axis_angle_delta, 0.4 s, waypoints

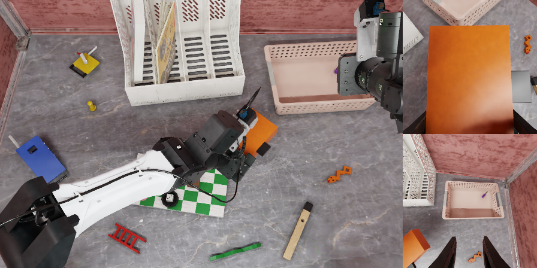R 399 -282 323, 71 -5 -70, 5 -99 13, 34. L 310 -80 116, 41 -50 -76, -69 -71 9, 80. Camera 12 -6 847, 42 1 -91, 2 -100 -1

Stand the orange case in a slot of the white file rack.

right position: 1.9 9.3 7.4; rotation: 0.93 -0.30 0.21 18.6; gripper: 5.6
left position: 2.4 6.7 11.2; rotation: -0.86 -0.31 -0.40 25.9; gripper: 3.9
